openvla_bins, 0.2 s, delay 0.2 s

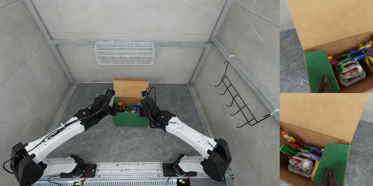R 23 80 780, -26 -23 94, 96 -21 21, 0. L -158 70 776, 28 -22 93, 94 27 -22, 0. Camera 876, 2 -65 -76

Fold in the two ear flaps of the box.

128 128 128 127 128 127 0 128 129 129 128 128 128 0
